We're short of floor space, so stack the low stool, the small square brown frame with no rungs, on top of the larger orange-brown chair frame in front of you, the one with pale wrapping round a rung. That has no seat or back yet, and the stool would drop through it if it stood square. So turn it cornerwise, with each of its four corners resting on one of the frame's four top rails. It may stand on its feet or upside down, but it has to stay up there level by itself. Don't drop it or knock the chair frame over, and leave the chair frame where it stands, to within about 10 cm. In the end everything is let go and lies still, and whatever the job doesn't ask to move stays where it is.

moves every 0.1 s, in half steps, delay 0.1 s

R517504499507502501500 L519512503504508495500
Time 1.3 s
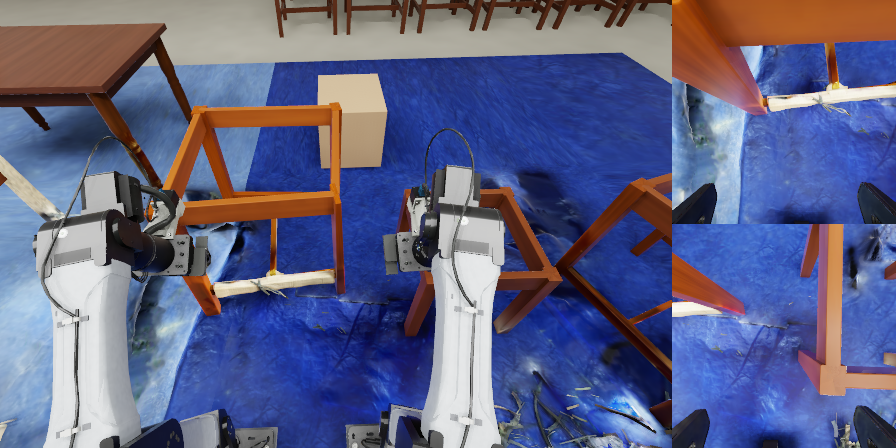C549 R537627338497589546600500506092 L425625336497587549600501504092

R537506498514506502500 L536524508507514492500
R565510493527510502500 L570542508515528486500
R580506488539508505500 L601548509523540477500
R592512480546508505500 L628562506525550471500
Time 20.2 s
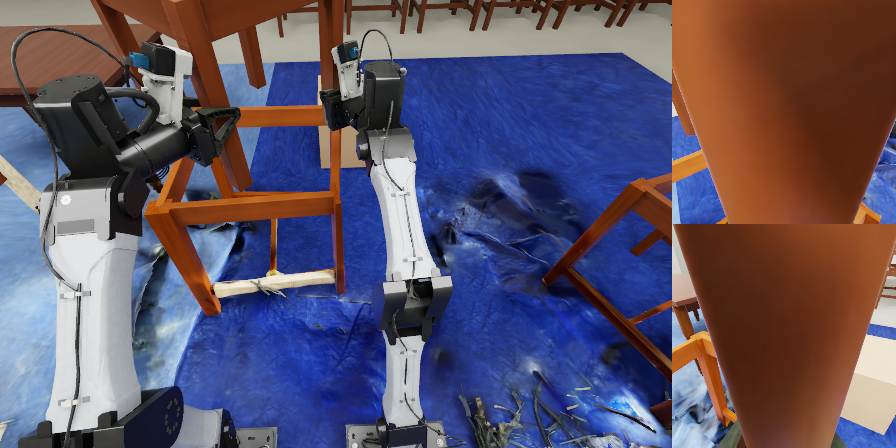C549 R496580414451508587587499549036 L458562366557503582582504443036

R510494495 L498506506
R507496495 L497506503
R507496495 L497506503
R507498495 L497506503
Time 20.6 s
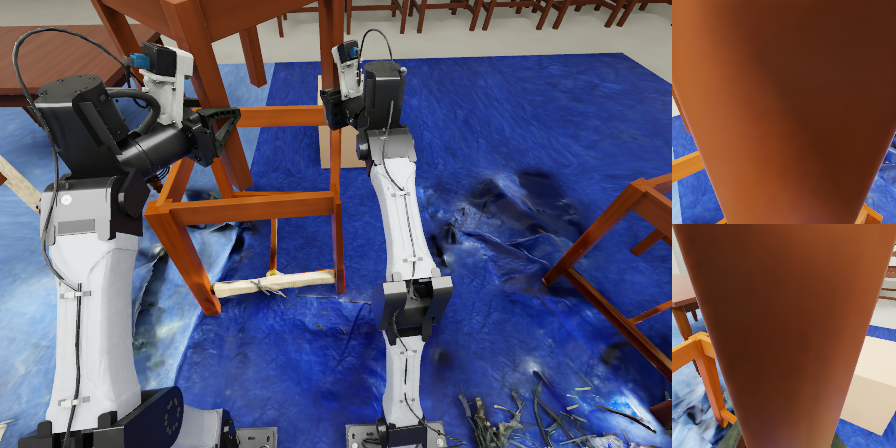C549 R496580414452508587588499548036 L458562366557503582582504443036

R504498495 L497506503
R505500497 L497506503
R503500497 L496506505
L496506505
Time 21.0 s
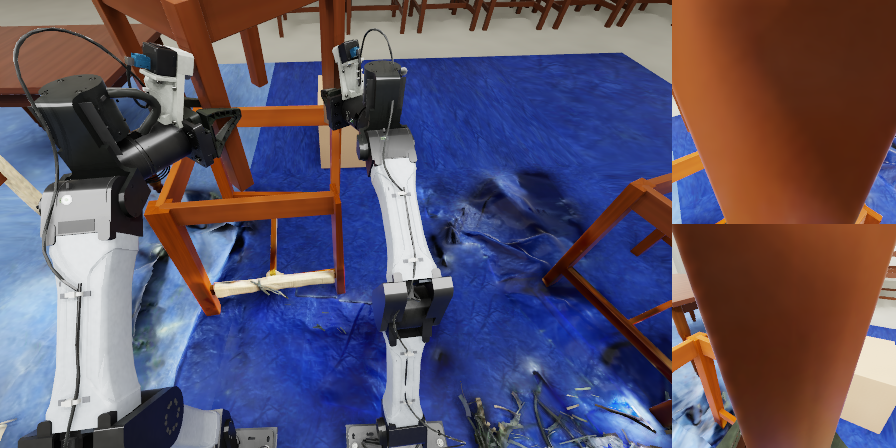C549 R496580414453508588588499548036 L459562366557503582582504443036

L496506505
L495506506
L495504506
L495504503
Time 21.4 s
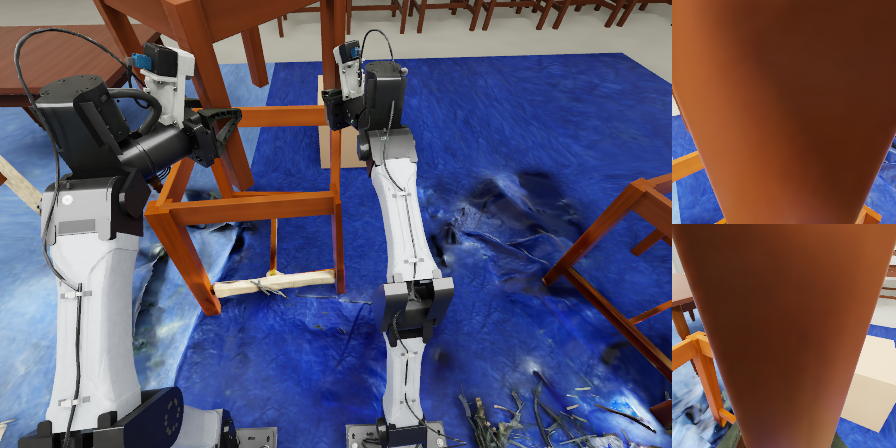C549 R497580414453508588588499547036 L459562366557503582582504443036

L495504503
R497496497497500500490 L490502505500498500490
R495496496495502496490 L486502507497500497490
R495494493494504495490 L485500508495502496490
R490486496498504493490 L479496511494504495490
R485486502 L477494514
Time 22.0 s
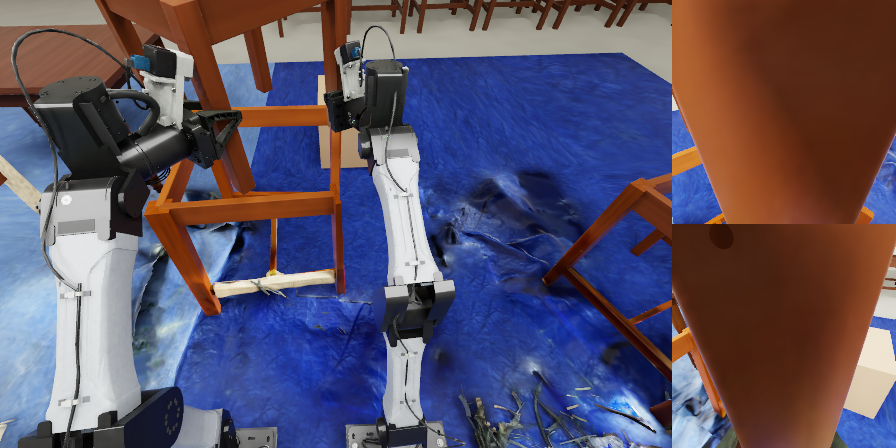C549 R498581412456514589589499545037 L459562365559504580581500441036

R478494513 L477500520
R472508520 L477510523
R469518523498494499490 L479516524496494502490
R470518525498492499490 L479516524496494502490
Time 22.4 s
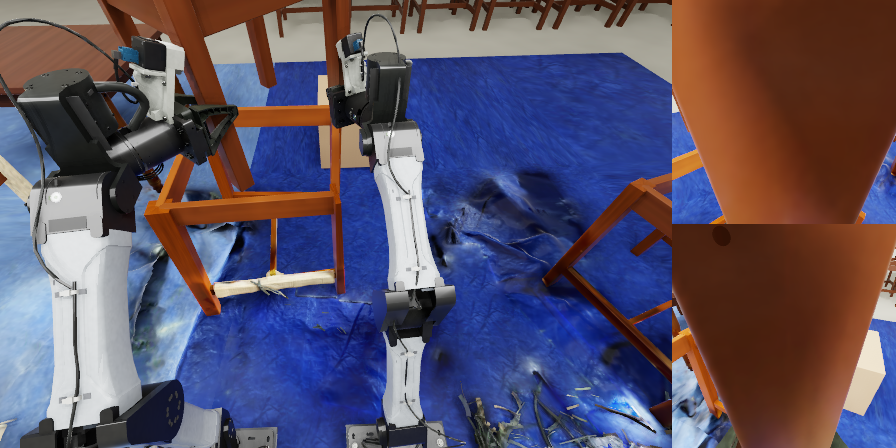C549 R499577410458513590591497542037 L459560364561503579579500439036

R476518521500494500490 L480518525496496502490
R483516517 L486516522
R489514512 L490514518
R492516509 L491514516
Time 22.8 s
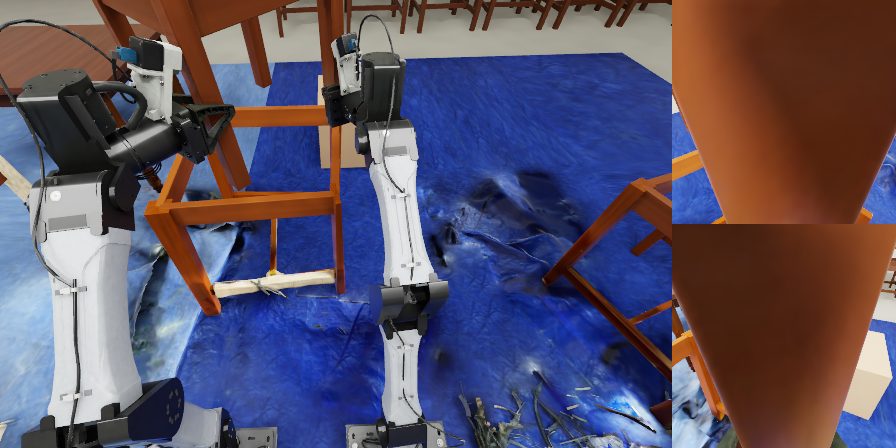C549 R497577411457513589590498544037 L457560365560503580580501440036

R492516509 L491516516
R493516508 L491514516
R495516506 L493516517493498499490
R496516505 L494514516493500499490
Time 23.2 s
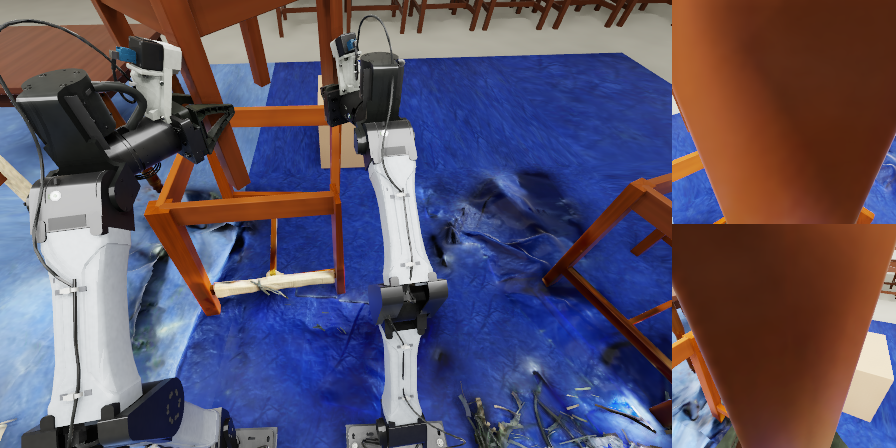C549 R497577412457512589590498544037 L457560365560503580580501440036

R496516505 L494514516
R499512502 L494510513
R501504498 L495506509
R501498496 L496504507
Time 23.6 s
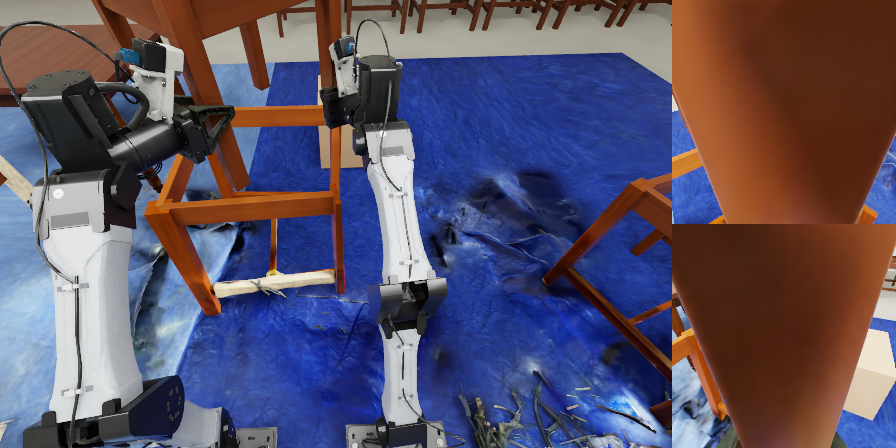C549 R496579413456513589590499544037 L456561366559504580580501441036

R501498496 L496504507
R501498496 L496504507
R501496496 L498504506
R500496497 L496504505
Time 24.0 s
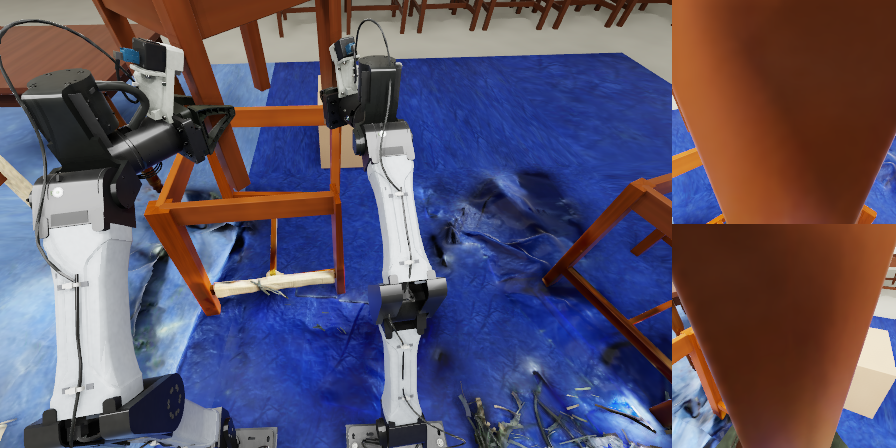C549 R496580413457514589590499544037 L456562367560504580580500440036

R500496497 L496504505
R501494496 L496502505
R501494496 L497502503
R498494496 L497502503
R498494496 L497502503
R498494496
R498494496
R498494496
R498494496
R504518493 L501526498
R508542491 L507550495
